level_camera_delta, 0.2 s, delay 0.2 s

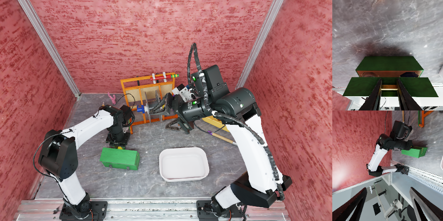R -14 426 312, -85 53 9, 53 85 -2, 86. L -228 781 394, -3 99 -13, 99 1 -11, 30. Camera 883, 0 77 63, 100 0 0

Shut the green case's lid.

R500500500500500500501 L502514494489502501498
